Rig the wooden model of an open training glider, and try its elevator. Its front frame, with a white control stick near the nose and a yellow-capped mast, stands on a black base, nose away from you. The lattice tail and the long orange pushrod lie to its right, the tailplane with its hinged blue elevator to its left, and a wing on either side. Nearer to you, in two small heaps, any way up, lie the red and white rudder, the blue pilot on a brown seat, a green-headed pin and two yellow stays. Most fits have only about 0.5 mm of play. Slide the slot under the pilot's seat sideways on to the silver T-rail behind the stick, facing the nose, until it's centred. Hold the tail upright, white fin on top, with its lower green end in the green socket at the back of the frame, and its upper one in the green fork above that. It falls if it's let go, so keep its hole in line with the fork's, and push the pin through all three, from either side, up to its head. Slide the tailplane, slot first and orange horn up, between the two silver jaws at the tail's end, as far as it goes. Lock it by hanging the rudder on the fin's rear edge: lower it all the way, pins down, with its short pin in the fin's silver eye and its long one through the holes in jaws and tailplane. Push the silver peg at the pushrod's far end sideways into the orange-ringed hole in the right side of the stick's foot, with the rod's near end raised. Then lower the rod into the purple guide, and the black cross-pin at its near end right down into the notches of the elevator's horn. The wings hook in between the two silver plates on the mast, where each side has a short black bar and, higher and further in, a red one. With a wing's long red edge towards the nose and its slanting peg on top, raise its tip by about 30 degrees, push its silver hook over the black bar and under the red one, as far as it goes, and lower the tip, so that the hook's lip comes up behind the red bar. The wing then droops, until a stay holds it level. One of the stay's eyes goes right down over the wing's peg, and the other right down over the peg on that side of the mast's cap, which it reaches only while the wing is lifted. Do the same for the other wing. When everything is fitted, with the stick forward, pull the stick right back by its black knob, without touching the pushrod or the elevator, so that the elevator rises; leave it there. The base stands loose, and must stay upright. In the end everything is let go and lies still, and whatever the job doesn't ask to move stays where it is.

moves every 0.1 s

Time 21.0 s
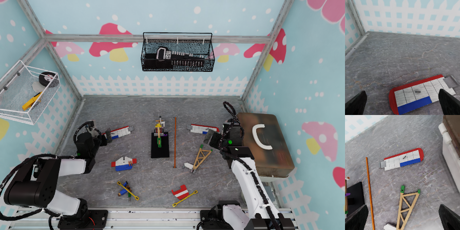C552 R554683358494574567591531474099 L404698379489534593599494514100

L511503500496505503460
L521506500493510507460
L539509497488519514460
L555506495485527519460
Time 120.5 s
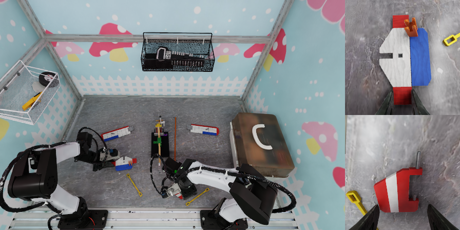C552 R518720311505600506456497590068 L424721341556582513521501402025

R508506497
R507504497
R504503498
hold
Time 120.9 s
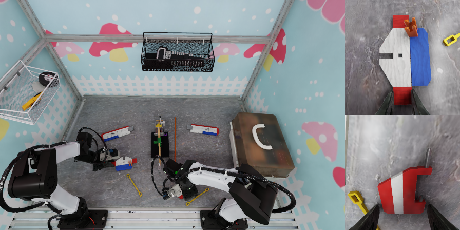C552 R520721310507600505456499590068 L424721341556582513521501402025

hold
hold
R501500501500500499474
R501500501500500499474
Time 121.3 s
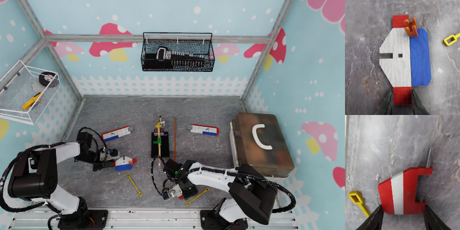C552 R520721310507600504456499590055 L424721341556582513521501402025

R500500501500500500486
R500500501500500500489
R500500501500500500489
R500500501500500500489
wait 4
R501488501 L499489500
R503475500 L499478499
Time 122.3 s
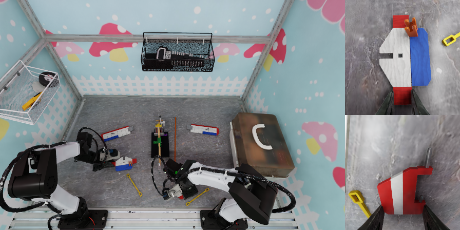C552 R520721310507600504456499590054 L424721341556582512521500402025

R521467501499505501490 L500461488500502503490
R537461502498509504490 L502448478501504505490
R534465500493523506490 L519450464500505505490
R521472493487531507490 L536460453498506504490
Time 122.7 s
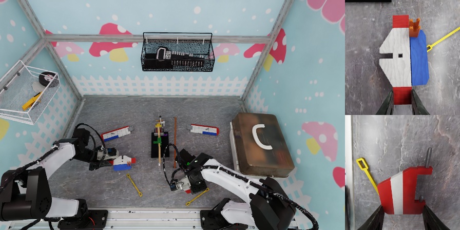C552 R528711313504600504468497595054 L425708337553584513517504402025

R503476491483538508490 L544472444496504503490
R492474495482544510490 L543481440495500502490
R487472498482547511490 L537487444495496500490
R485471499481549511490 L535491451495494499490
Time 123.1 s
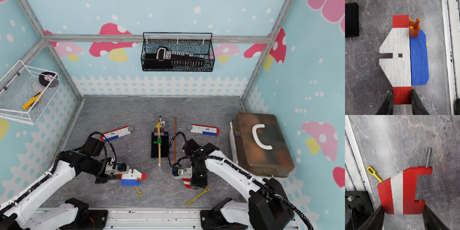C552 R530704313494599488513513598054 L443699316553585506503505400025

R484470499480550510490 L535495463495492498490
R484468501479550510490 L538497472496491497490
R484466503477550510490 L547495486498489495490
R485465504477550510490 L557491495500488493490
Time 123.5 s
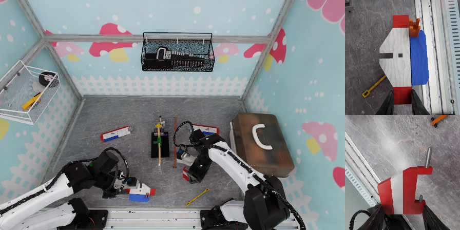C552 R527697316477595478556531577054 L455699301552585499500499400025

R485464506475549510490 L558490511502488492490
R486463507474549510490 L557489523503488492490
R487461510473549510490 L549485530505489491490
R487459511473548511490 L543480527507492490490
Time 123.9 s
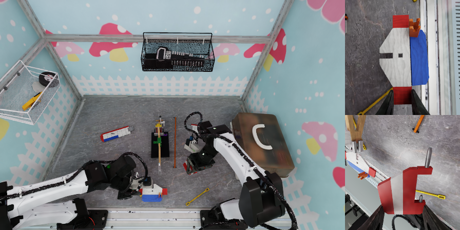C552 R524689320461588474579547539054 L466702302550587500506496400025

R488458513472547512490 L531480519507495490490
R488457515471546512490 L521483515506496491490
R486458517469545513490 L515485512505497492490
R483458518469544514490 L513486511505498493490
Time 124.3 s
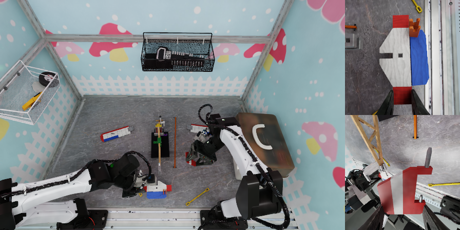C552 R522678327440576477580557481054 L471701305552585503509498400025

R473467513475534512490 L512486510505498493490
R464476508481525510490 L512486510505498494490
R463484505488515508490 L511487508504498494490
R466488503494509507490 L508489506503499495490
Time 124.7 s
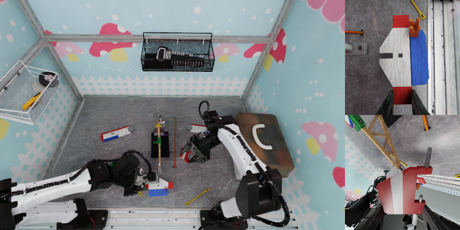C552 R515673329431569479569555454054 L473699307555583506510500401025

R478490503497507505490 L505493503502500497490
R487491502499505504490 L502496501
R493491501500503504490 L501497500
R495491499501501504490
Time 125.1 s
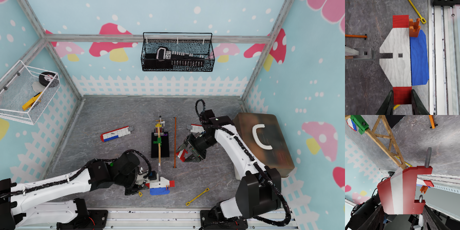C552 R511673330429568480566554448054 L474697307557582508511502401025

R495491498502501504490
R495491497502500504490
R496492497502500503490
R497495498
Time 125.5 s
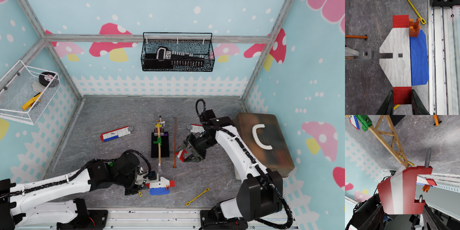C552 R510671330427566481564556448054 L474697307557582508511502401025

R498498499
hold
hold
hold
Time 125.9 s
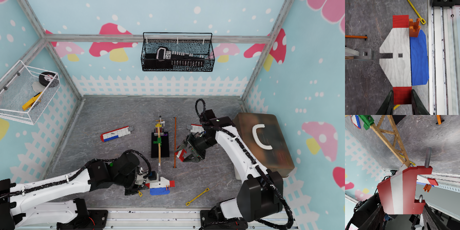C552 R509671329427566482564557449054 L474697307557582508511502401025

hold
L500501502
L500501504
L501501507
L501502509
L500503507
L499505504
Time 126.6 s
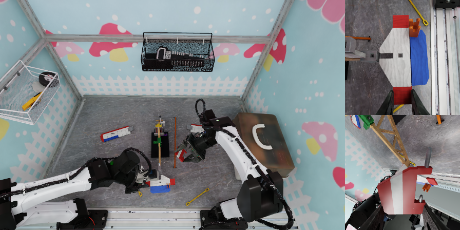C552 R509671329427566482564557449054 L475696309558581509511503401025

L500504501
L500504501
L500504501
L500504501
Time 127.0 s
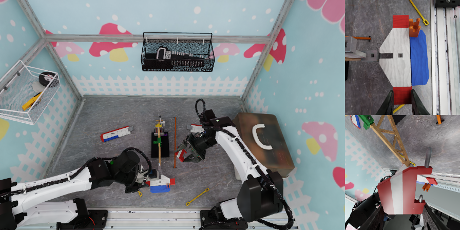C552 R509671329427566482564557449054 L475697310557582509511503401025

L500503500
hold
hold
hold
